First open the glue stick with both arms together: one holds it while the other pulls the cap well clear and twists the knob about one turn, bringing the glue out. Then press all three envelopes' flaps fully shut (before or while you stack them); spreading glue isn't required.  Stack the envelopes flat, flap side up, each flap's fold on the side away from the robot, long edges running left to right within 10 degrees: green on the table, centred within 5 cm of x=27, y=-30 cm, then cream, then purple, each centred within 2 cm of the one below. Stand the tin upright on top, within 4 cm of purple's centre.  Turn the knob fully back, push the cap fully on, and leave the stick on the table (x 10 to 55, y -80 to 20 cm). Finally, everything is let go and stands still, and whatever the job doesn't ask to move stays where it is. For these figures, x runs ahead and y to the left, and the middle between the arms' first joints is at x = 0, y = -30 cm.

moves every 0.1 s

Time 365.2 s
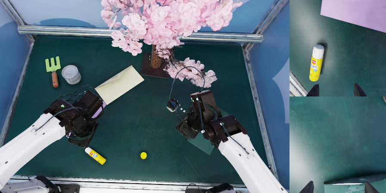C565 R538679306481590539561480576067 L447686294502600499531501595045

R517510498500482489500 L481493536501485501500
R517510498500481489500 L481493537502486501500
R516509498500482490500 L480494538503486501500
R519509499500479489500 L487494527503490501500
R521511499499477487500 L494494515503494501500
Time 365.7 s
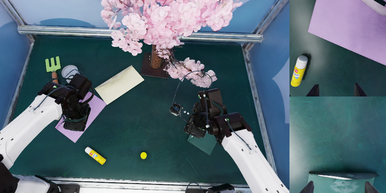C565 R545682307485592537542472586067 L440686305501600498516502599045

R523512499499474486500 L498494508503497501500
R523511499499472486500 L499494506503497501500
R523509499499472487500 L499494506503497501500
R523509499498471487500 L499495506503497501500
R521508500498472489500 L499495507503497501500
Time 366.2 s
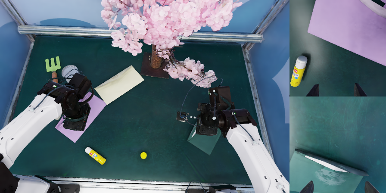C565 R556686308489594532510469595067 L440686306501600498516502599045

R518506500499474490500 L499494507503497501500
R514502501499477492500 L499494506503497501500
R508499500500483495500 L500494506503497501500
R507499500499486496500 L500495506503497501500
R507499500499488497500 L499495507503497501500
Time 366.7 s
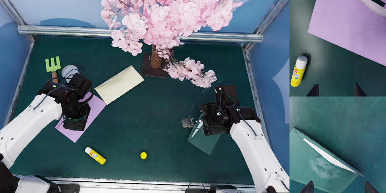C565 R561688308491595529487470594067 L440686306501600498516502599045

R508500500498488497500 L499495507503497501500
R508500500498489497500 L499495507503497501500
R507500499498489497500 L500495507503497501500
R506500498498490497500 L499495507503497501500
R503499498499493498500 L499495506503497501500
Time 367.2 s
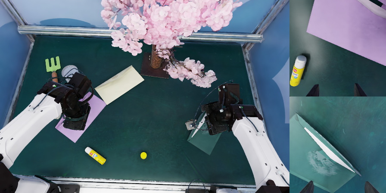C565 R564690309491596527475471593067 L440686306501600498516501599045

R502498497499495499500 L499496505502497501500
R501497497499497500500 L499496504502497501500
R501497497 L499496504502497501500
R500497497 L499497504502497501500
R500497497 L499497504502497501500
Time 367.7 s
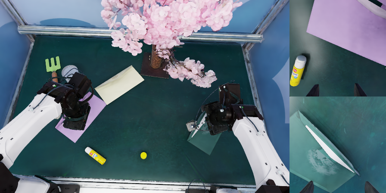C565 R565690309491596527472471592067 L440685306501600499516501599045

R500497497 L499497504502497501500
R500497497 L499497504502497501500
R500497497 L499497504502497501500
R500497497 L499497504502497500500
R500497498 L500498503
R499498499 L500498502
R499499499 L501498502
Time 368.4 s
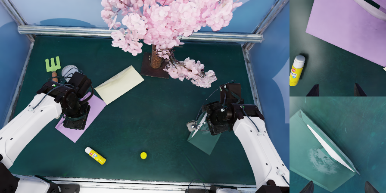C565 R565689309491596527472472592067 L440685307501600500515500599045

L500499502
hold
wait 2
R499514504500501500500
R500528508500503500500
R500528507
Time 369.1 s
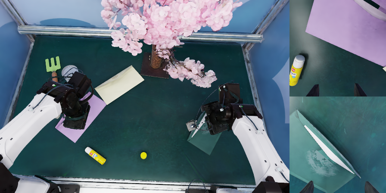C565 R565692310491596526472473592067 L440685307501600500514500599045

R499533506
R498531509
R498528509
R499523506
R499513505501502499460
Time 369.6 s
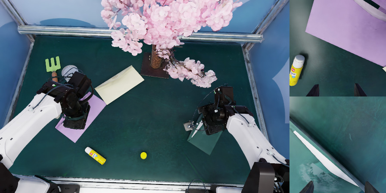C565 R565701312491596525474473593057 L440685307501600500514500599045

R499508503501501499460
R499507500500501499469
R499507499500501499489
R499507498499501499494
R499507498
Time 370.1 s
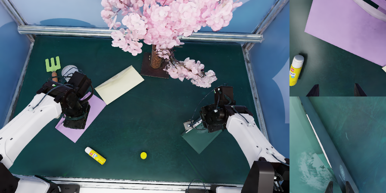C565 R565702313491596527474472592017 L440685307501600500514500599045

R499507497
R499507497
R499506497499501499493
R499506497499501499493
R499506497
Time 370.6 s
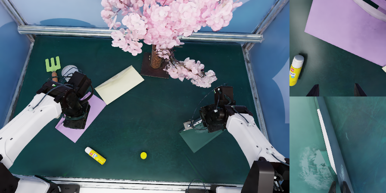C565 R565702313491596527474472592010 L440685307501600500514500599045

R499506497
R499506497
R500506497
R500505498
R501504498
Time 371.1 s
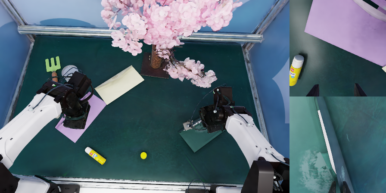C565 R565702313491596527474472593010 L440685307501600500514500599045

R501504498
R501504498
R501504498
R501503498499500499491
R501503498499500499491
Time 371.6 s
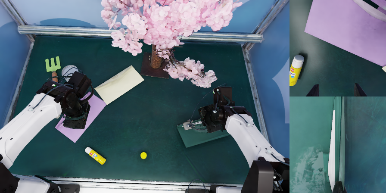C565 R565702313491596527474471592001 L440685307501600500514500599045

R501504497
R500503497
R500503497
R500484496499505500500
R500465495499509500500
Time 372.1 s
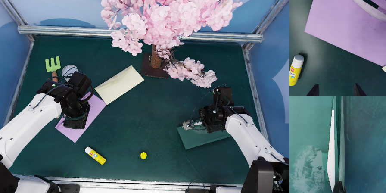C565 R565702312492596526477473593001 L440685307501600500514500599045

R501443493499514500500
R502425494502517499500
R500424485501520499500
R498432474498521500500
R487453467497518500500
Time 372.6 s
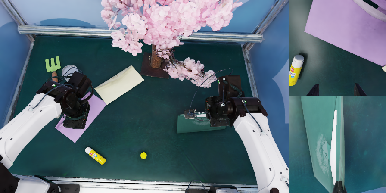C565 R563677312498595531495469595001 L440685307501600500514500599045

R478467466498515500500
R478480472498511500500
R475485479501509500500
R472488486503508500500
R464488487506505500500
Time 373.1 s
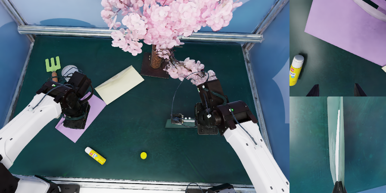C565 R549672303500596528501472596001 L440685307501600500514500599045

R477489491505505501500
R478490492506506501500
R475491492506506500500
R465491489507504500500
R475492493506504501500
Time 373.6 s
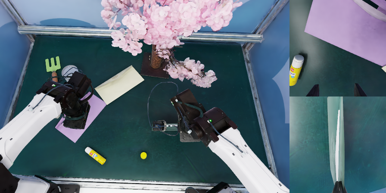C565 R535672298500595532499468595001 L440685307501600500514500599045

R476492496506506501500
R472493497506506501500
R462493495506504501500
R472491498506504502500
R473490500507506502500
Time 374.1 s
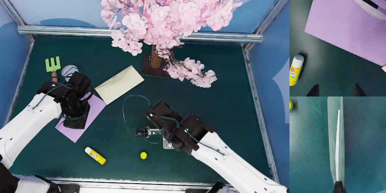C565 R523673294501594534500466594001 L440685307501600500514500599045

R469489499507505502500
R459490497507504502500
R471491498506503502500
R473491498505505502500
R470490498505505502500
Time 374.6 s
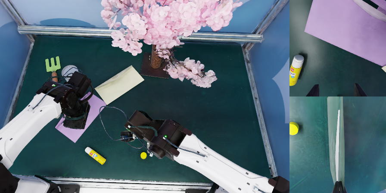C565 R510672291502592538501462592001 L440685307501600500514500599045

R463489497505504502500
R470492497504503501500
R478492498504503501500
R483491500504503501500
R482491499503503501500
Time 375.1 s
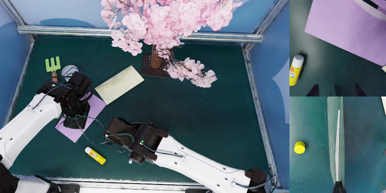C565 R498672289502592540502460592001 L440685307501600500514500599045

R483491500503502501500
R486492501503502500500
R490492501503502500500
R491492501
R492493501
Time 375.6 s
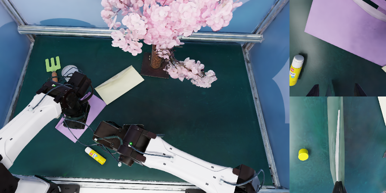C565 R492672288502591540503460591001 L440685307501600500514500599045

R491493502
R491493502
R493492502
R496492503
R499492503
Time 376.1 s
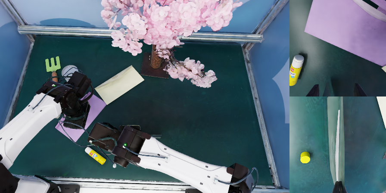C565 R490672287502591540503460591001 L440685307501600500514500599045

R499493504
R499493504
R499493504
R499493504
R499493504
R499493504
R499493504
R499493503
R499496502
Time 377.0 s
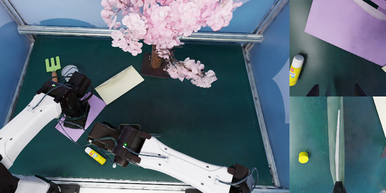C565 R490671288502591542504458591001 L440685307501600500514500599045

R500498501
hold
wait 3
R500510491
R501521482
R502522495
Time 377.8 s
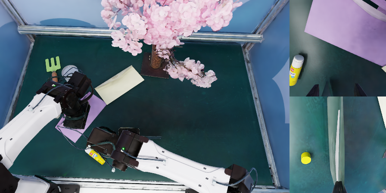C565 R490674285504590542502457590001 L440685307501600500514500599045

R502513514
R500509533499500504500
R500513542
R498513530
R495518527498496501500
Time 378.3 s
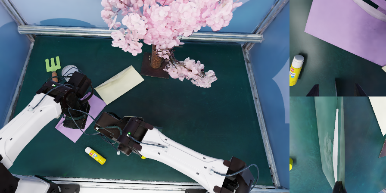C565 R492676298504589545507455589001 L440685307501600500514500599045

R495524527497496500500
R495523520496496500500
R495531520495496500500
R495537518494496500500
R496529514496496501500
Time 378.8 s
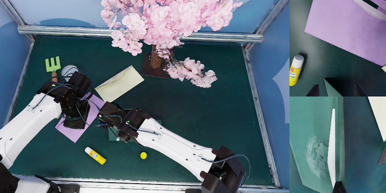C565 R491684306504590543505456590001 L440685307501600500514500599045

R498531517497497501500
R498531517498497502500
R497530515498497502500
R498530513498498501500
R498527511
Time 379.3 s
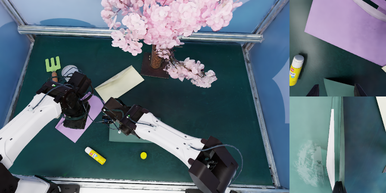C565 R491694312504590543504457590001 L440685307501600500514500599045

R498524509
R500522508
R500519506
R501517505
R501517503
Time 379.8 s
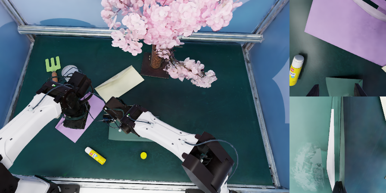C565 R491698315503590543504457590001 L440685307501600500514500599045

R502517502
R502518502
R502517502
R502515501
R502512501
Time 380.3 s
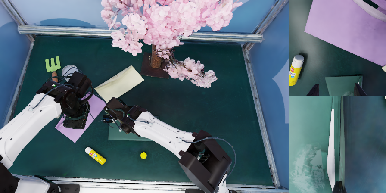C565 R491701316503590543504457590001 L440685307501600500514500599045

R503510500498499501530
R503510500498499501530
R504510499498499501519
R503509499
R503508499
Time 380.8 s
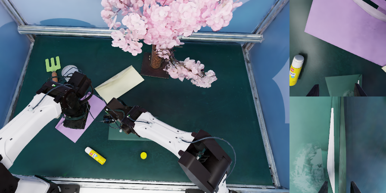C565 R491702316503590543504457590030 L440685307501600500514500599045

R503507500
R503507500
R503507499
R503507499
R503507499
R503507499
R503507499
R503507499
R503506499
R501503500
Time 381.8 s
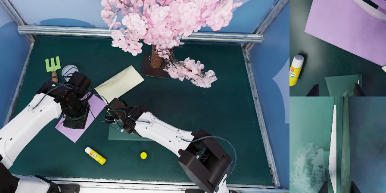C565 R492704315503591542504458591030 L440685307501600500514500599045

hold
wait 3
R499500492499500500500
R498501485497500500500
R499504480490500500500
R499504478483500500500
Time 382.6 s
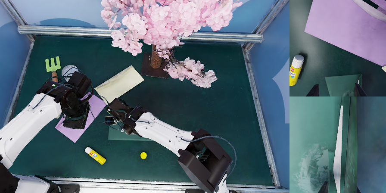C565 R491705313501593538504462592030 L440685307501600500514500599045

R499506478478500500500
R498507480475501500500
R501511481472501499500
R504513481471501498500
R504513481470500498500
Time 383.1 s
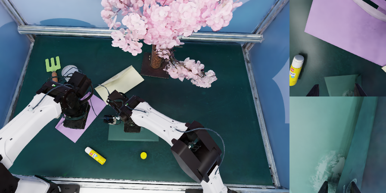C565 R489708310499599512506488599030 L440685307501600500514500599045

R504513480469499498500
R506515479475498497500
R508522478481498495500
R509525477486498494500
R510527478487498493500
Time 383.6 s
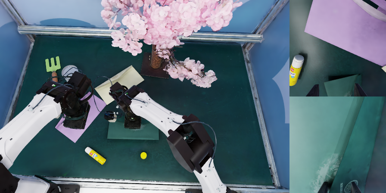C565 R489708310498600497505503600031 L440685307501600500514500599045

R510527478487499493500
R510527478487499493500
R508522479488499495500
R507516480489499496500
R505510481490499497500
R504504481490499497500
R504489481490499497500 L503500505501506503500
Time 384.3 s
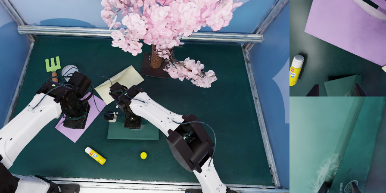C565 R489707309498600496505504600031 L440685307501600500514499599045

R504475481490499497500 L505500510502512505500
R504468484492499497500 L506499513503514507500
R512463485494503498500 L508500516503516507500
R522461483495506498500 L507501517502517508500
R529455481495509498500 L507501518502518508500
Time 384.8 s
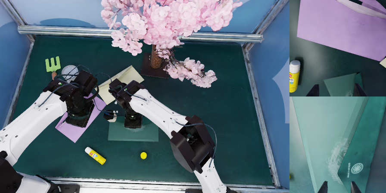C565 R491699306500600490507510599031 L443684311495600504530498595045

R537454482497512499500 L507501519503519509500
R542460481498514500500 L507501518503519509500
R545471478497513499500 L507501518503519509500
R544480479497513499500 L507501519503518509500
R543486481498512500500 L507501520503518509500
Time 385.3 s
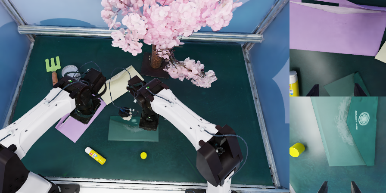C565 R507689301499599489522511597031 L445684315488599509550498587045

R544490481499512501500 L508501520504518509500
R531490487500509502500 L506502517503514507500
R529490489501509502500 L507501518503514507500
R530491489501509502500 L508501520504515507500
R539493485500510502500 L509501522504517507500
